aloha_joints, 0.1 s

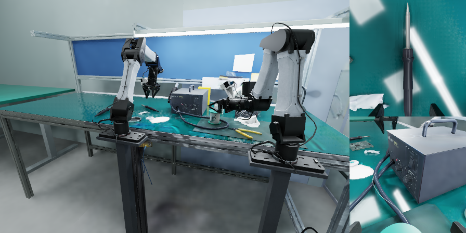R joints 24 101 25 63 -38 -10, 313 -59 104, 45 87 -18, 89 -46 2, 94. L joints 5 122 106 -65 -13 -54, 443 390 94, 12 25 -96, 86 -51 -2, 49. Camera -566 -118 314, 90 30 -31, 31 -95 0
[0.093, 2.130, 1.846, -1.142, -0.231, -0.935, 0.52, 0.413, 1.761, 0.428, 1.093, -0.664, -0.177, 0.99]

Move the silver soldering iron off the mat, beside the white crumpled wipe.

[0.093, 2.130, 1.846, -1.142, -0.231, -0.935, 0.53, 0.416, 1.433, 0.514, 0.485, -0.581, -0.255, 1.00]
